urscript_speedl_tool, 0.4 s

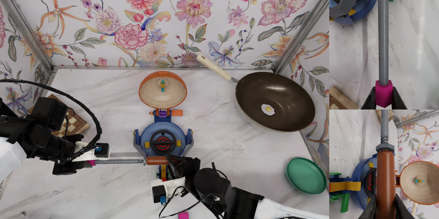R 26 570 213, -61 38 70, -1 -88 47, 25. L -217 562 209, 33 94 10, 3 10 -99, 22. Camera 696, 1 81 58, 100 -1 0

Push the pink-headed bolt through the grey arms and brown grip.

speedl(in_tool([0.000, 0.000, 0.000, 0.00, 0.00, 0.00]), a=5) # right
rq_move(255) # right
speedl(in_tool([0.012, 0.001, 0.005, 0.00, 0.00, 0.00]), a=5) # left
rq_move(255) # left
